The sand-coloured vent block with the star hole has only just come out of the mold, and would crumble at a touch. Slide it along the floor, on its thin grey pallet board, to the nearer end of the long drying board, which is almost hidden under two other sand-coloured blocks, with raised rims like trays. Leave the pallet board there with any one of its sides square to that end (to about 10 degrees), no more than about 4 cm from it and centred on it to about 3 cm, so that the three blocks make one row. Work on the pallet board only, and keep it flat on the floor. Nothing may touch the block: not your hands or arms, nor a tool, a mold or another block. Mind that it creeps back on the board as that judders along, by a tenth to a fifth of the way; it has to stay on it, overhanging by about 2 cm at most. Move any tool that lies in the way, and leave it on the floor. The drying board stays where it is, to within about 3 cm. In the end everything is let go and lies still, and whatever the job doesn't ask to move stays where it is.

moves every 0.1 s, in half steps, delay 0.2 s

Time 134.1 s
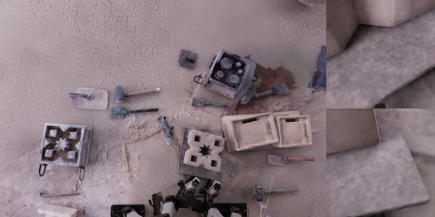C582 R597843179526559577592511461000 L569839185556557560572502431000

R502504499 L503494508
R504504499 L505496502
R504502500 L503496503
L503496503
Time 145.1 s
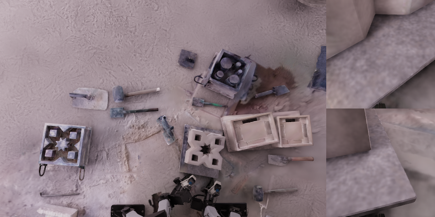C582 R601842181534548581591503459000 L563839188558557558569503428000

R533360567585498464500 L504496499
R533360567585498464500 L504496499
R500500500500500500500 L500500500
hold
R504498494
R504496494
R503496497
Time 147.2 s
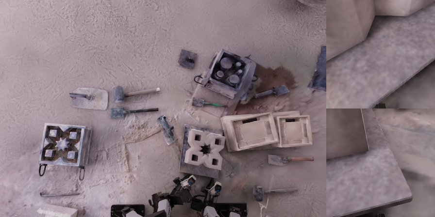C582 R602842180533547582592504460000 L563839188559557558569502427000

R471458536524500506500 L464496564513472506500
R462438548539504513500 L444492586518458508500
R452416560553506517500 L426486610523446511500
R449410564558506519500 L421486616525442510500
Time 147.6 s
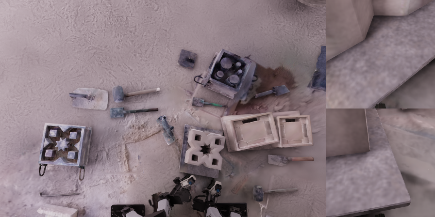C582 R603842180531548582593500464000 L563839188560557557568502426000

R441388573572508521500 L402480638530430512500
R441388573572508521500 L403480636530430512500
R443388572572506521500 L403480636530430512500
R500500500500500500500 L500500500500500500500
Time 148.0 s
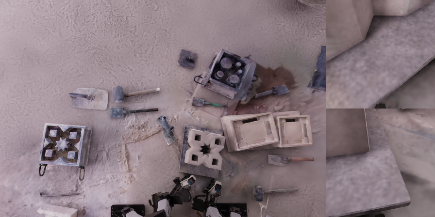C582 R603842181532548581593500463000 L563839188560557557568502426000

L500500500500500500500
R498504501 L496500508
R499504503 L496500508
R499504503 L496500508
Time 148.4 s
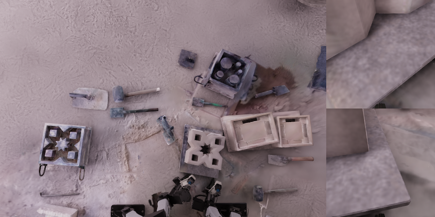C582 R603842181533548581593500462000 L562839188559557557568503427000

R495500504502502506500 L496500508
R494500502502502506500 L496500508
R494500502502500506500 L496500508
R488498507502494506500 L495498510502480499500
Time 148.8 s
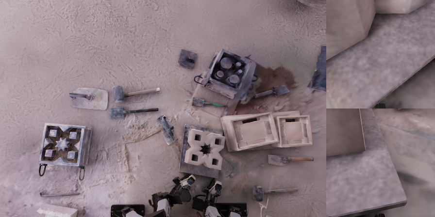C582 R603842181534547581593499462000 L562839188559557557568503427000

R486496509501488504500 L494496513504464499500
R496494508501490497500 L495494517506454498500
R503492508500492494500 L496494518505452496500
R497482514508498497500 L488494530509456497500
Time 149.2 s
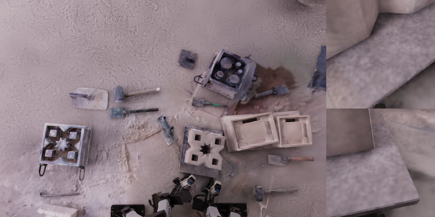C582 R601843181529548583593504465000 L562839188556557560572503431000

R492470520517500500500 L477492541512460498500
R484450532529504504500 L457490563518456502500
R475430543541506508500 L436486586524448506500
R471424549546506509500 L428486593527444509500
